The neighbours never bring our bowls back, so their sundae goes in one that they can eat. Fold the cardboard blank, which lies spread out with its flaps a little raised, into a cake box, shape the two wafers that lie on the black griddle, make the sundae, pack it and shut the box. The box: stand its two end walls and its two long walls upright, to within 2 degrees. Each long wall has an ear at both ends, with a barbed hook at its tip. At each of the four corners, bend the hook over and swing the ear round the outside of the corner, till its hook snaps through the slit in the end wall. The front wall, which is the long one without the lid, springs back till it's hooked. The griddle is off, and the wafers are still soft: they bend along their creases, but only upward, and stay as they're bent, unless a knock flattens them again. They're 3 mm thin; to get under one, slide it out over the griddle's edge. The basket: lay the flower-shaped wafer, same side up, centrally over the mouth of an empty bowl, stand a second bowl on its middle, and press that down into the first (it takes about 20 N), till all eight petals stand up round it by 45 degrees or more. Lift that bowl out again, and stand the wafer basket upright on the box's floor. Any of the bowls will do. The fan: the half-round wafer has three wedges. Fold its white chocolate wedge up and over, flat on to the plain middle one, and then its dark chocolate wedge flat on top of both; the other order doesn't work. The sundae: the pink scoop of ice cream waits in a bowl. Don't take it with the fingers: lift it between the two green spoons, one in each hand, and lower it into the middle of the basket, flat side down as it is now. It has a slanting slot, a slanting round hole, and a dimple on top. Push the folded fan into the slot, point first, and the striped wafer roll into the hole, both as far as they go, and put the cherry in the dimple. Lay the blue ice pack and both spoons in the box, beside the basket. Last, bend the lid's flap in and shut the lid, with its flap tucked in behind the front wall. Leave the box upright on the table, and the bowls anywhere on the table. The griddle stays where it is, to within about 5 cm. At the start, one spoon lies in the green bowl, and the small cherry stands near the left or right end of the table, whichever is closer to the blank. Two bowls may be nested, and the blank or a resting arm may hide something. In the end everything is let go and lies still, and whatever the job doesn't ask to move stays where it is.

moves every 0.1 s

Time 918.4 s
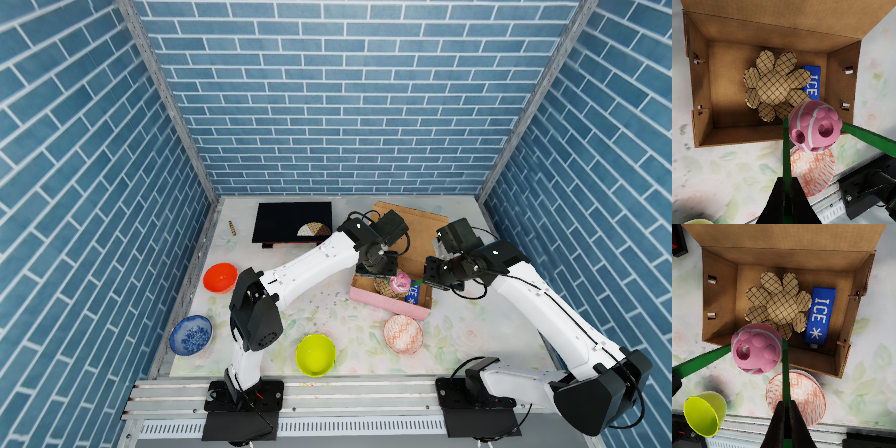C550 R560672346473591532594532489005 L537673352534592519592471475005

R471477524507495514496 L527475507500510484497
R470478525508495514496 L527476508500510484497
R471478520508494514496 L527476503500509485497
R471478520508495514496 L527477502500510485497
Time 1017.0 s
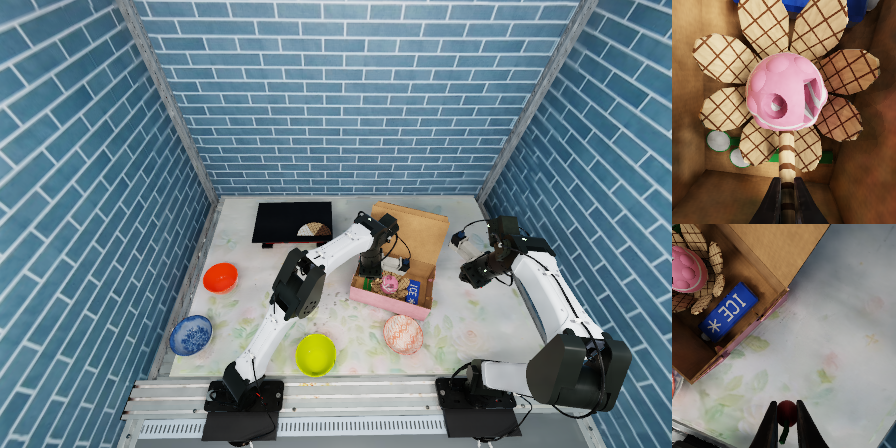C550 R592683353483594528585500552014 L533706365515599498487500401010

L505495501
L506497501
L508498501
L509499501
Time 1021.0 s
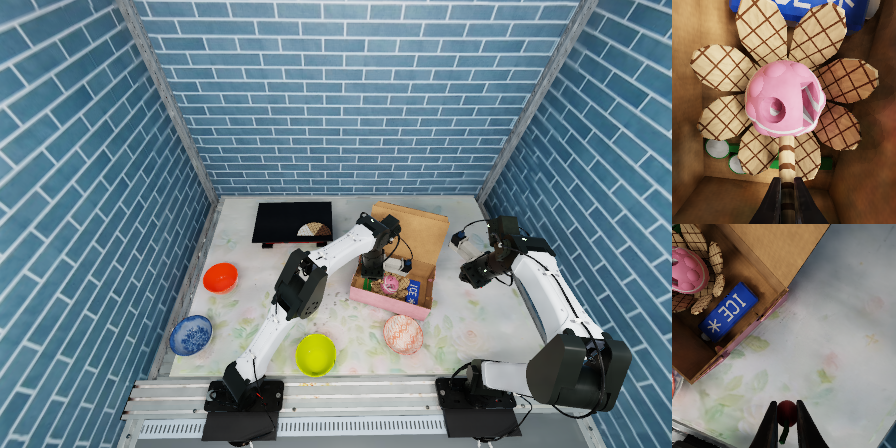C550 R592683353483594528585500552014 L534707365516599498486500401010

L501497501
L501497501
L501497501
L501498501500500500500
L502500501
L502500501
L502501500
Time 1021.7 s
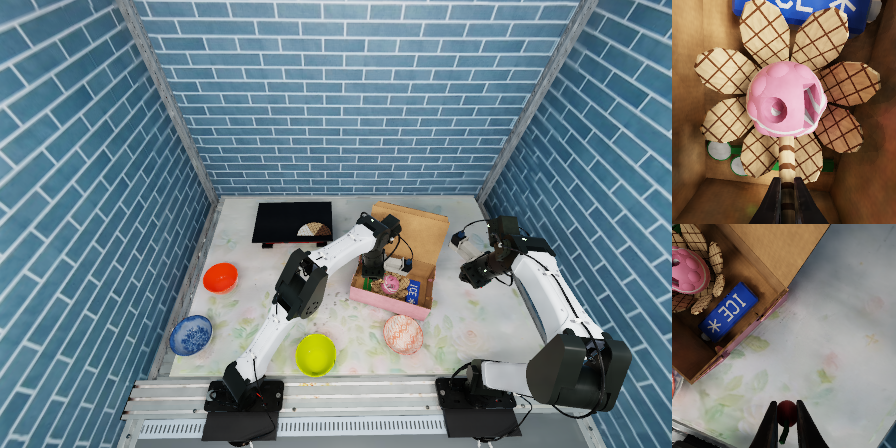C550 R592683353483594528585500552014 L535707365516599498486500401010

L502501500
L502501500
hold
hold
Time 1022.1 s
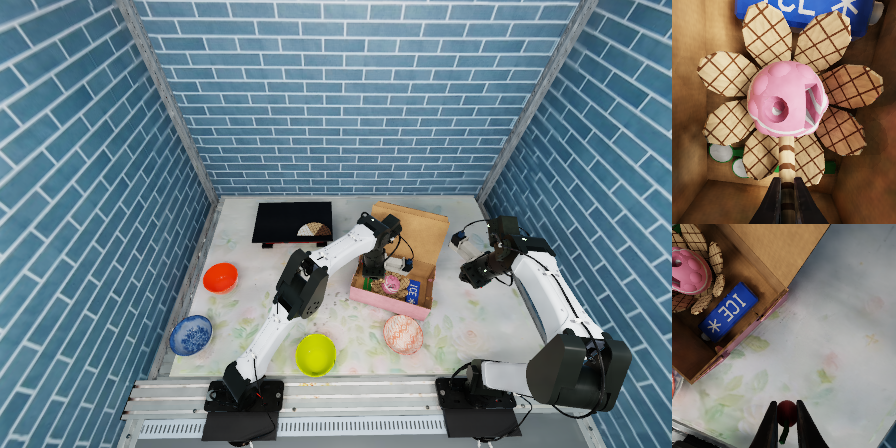C550 R592683353483594528585500552014 L535707365517599498486500401010

L500500498
L499500498
L499500498
L499500498
L499500498
L499500498
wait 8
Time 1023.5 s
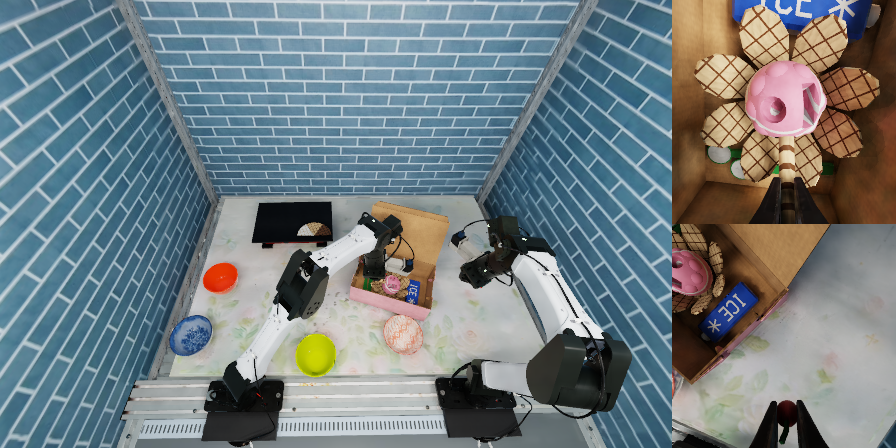C550 R592683353483594528585500552014 L536707365516599498486500401010

hold
hold
R499501499 L497498501500500501509
R499503498499500500500 L495497501500500501509
R499503498 L496497502500500501515
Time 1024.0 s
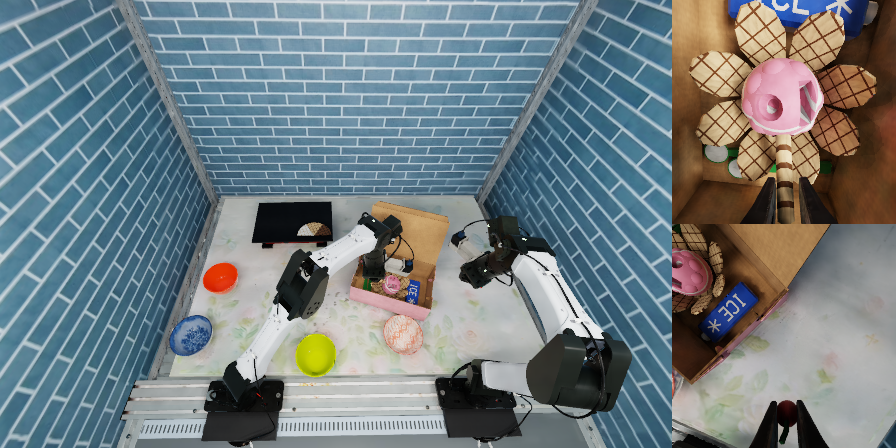C550 R592683353483594528585500552014 L535707364515599497486499401020

R499502498 L497497503501500500509
R499503498 L499497504501500500505
R499503498 L499497505
R499503498 L499497505
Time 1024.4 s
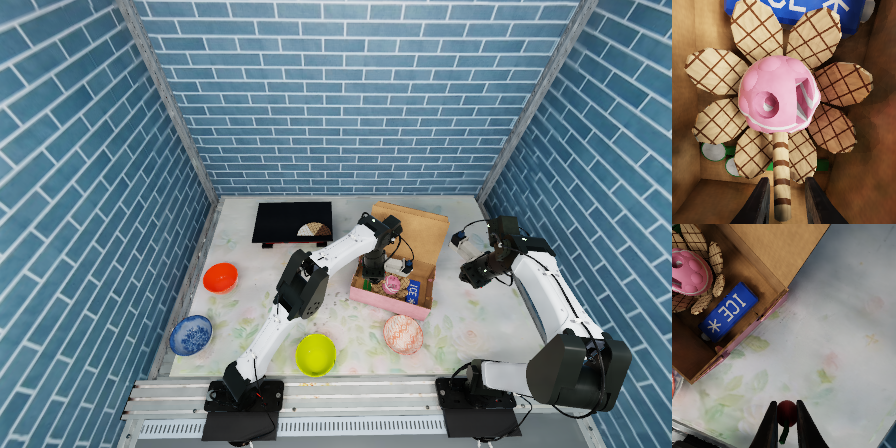C550 R592683353483594528585500552014 L535707364515599496486498401026

R499503498 L500498505
R500501499 L500498505
R500500500 L500498505
L497488506
L495479507
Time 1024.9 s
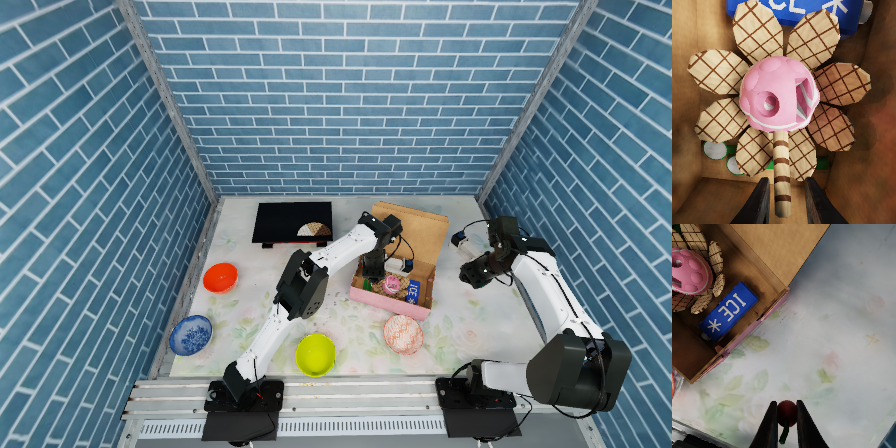C550 R592683353483595528585500552014 L535706364515599496486498401026

L494465507503500498500
L493458506504500497500
L492467503503500498500
L492459503504501495500
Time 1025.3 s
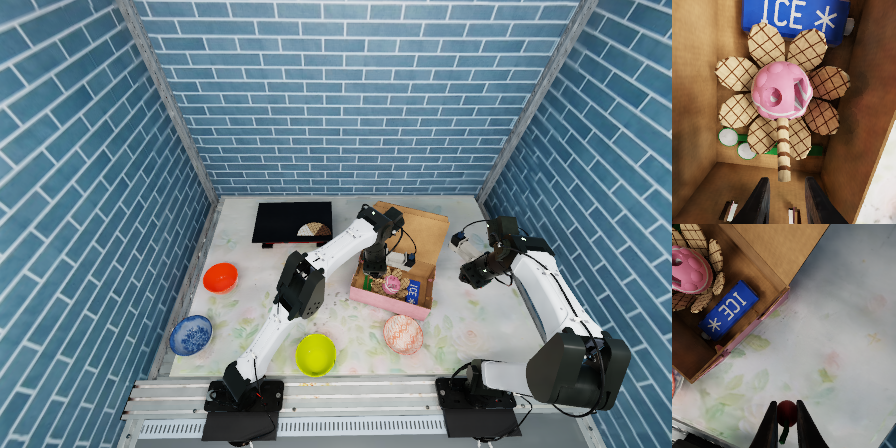C550 R592684353483595527585501552014 L535698364516599497486499401026

L493450503506501493500
R500498501 L495448504507500492500
R500498501 L488455511508492492500
R500498501 L479469517507484494500
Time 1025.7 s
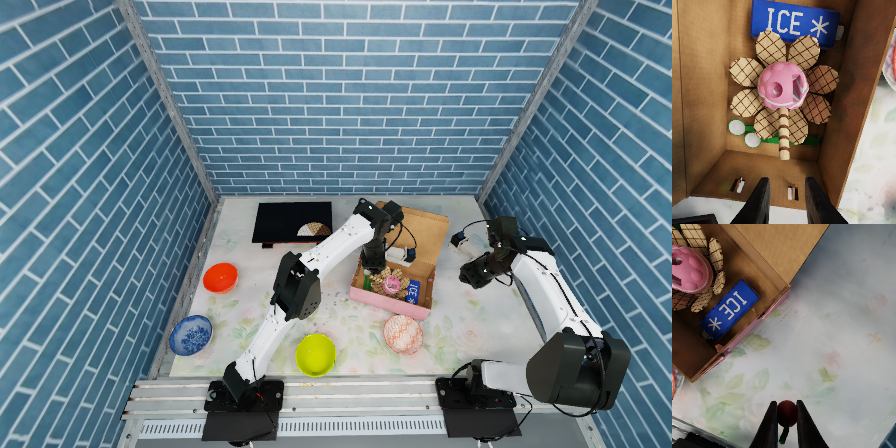C550 R592684352483595527585501552014 L533691364519598500488502401026

R500498501 L472481523506477496505
R500498501 L472488529507473497505
R500498501 L474488531509471496500
R500498501 L476485530510471495500
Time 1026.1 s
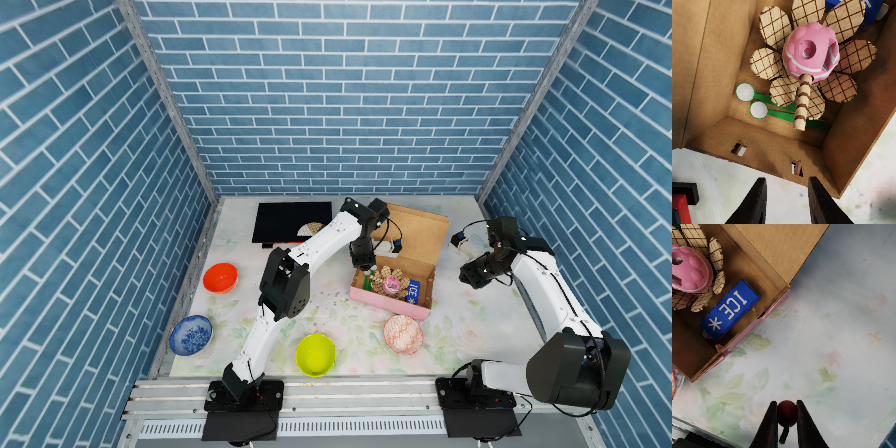C550 R592684352483595527585501552014 L524693369516599504512502401031

R500498501 L476480531511471494500
R500498501 L477478533512471493500
R487501508501493500500 L476479532512472494506
R473504514501485499500 L476481531512473494506
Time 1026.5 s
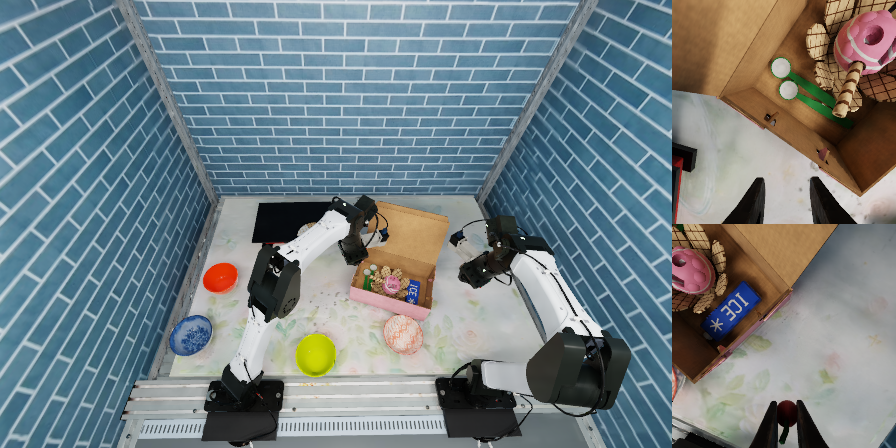C550 R590683353482595526583501555014 L517693375515598512538506408035

R474505515500486499500 L482481526511479495500
R471506515501483499500 L481480526511478494500
R469506515501482499500 L480480527511477494500
R475503512502485500500 L483480523510481495500
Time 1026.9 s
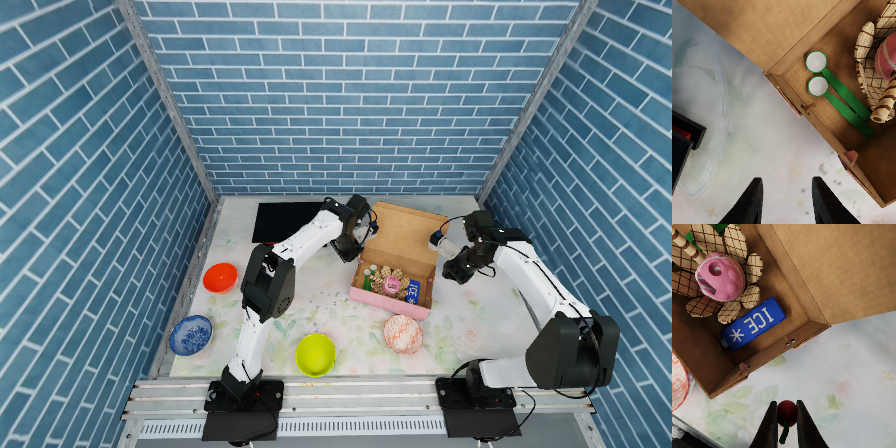C550 R580686356478595521572501570014 L512694379513597518555508417036

R472505512502483500500 L480479525511480494500
R469505512501481500500 L478480526511478494500
R474504511501484500500 L482480522511482495500
R469505511501482501500 L480478525511479495506
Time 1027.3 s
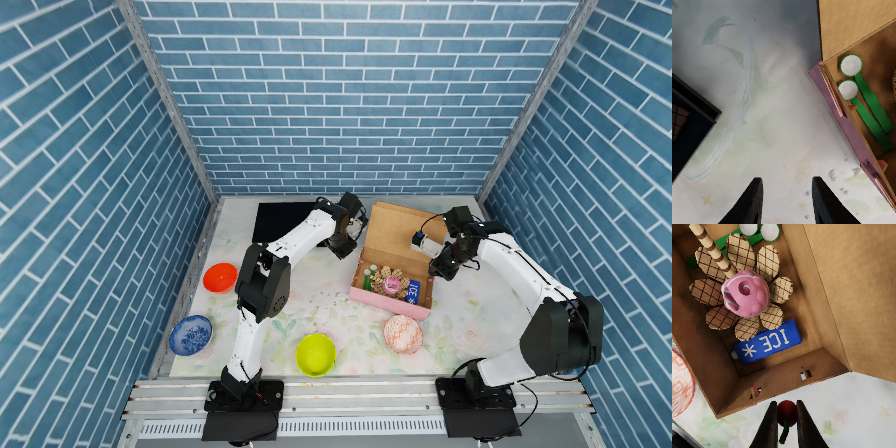C550 R572687359476596516559501581014 L507694384512597523569509428038

R467506511501481501500 L478479526512477494506
R458507512500476501500 L474480528512474493505
R454509511499474501500 L470480530513472493500
R456509510499474502500 L470478532514472493500
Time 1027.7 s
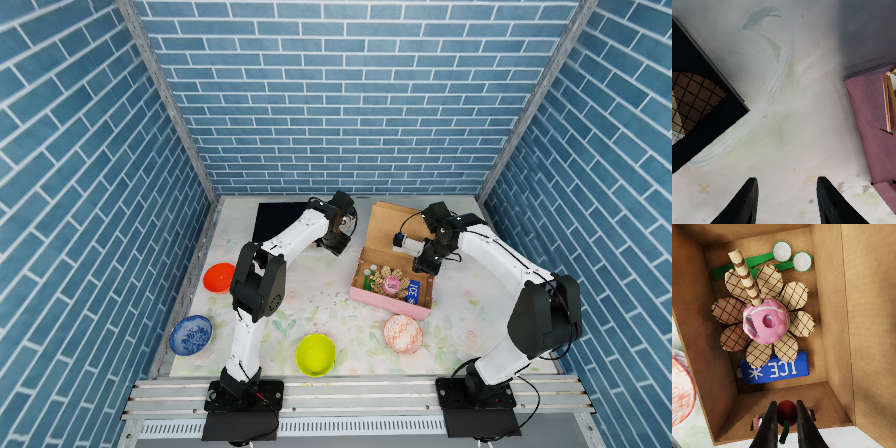C550 R560690362474596510538501592014 L501695389509595529584509446043

R457508508499474502500 L471478531514472493500
R471506504499481502500 L479477525513479494500
R476510504499484502500 L479477525513479494500
R481514504499487502500 L478477525513479494500
